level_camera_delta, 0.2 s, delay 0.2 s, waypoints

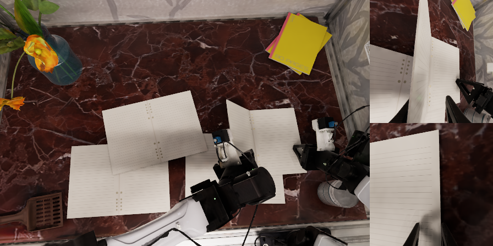R 368 740 133, -23 84 49, 97 24 5, 29. L 170 653 99, 42 66 62, 78 -62 12, 40. Camera 758, 2 96 28, 100 -2 0

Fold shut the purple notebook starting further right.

R503503497499502498499 L499482511497505480499
